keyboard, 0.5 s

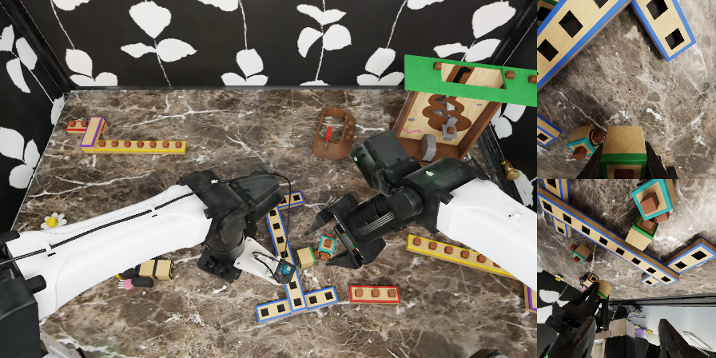R 88 569 220, -59 81 -5, 54 35 -76, 57. L -70 631 212, 0 100 3, -41 2 -91, 31. Camera 712, -1 85 53, 100 1 0

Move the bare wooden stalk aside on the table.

R> f29 w19 k10 e13 l10 L> x31
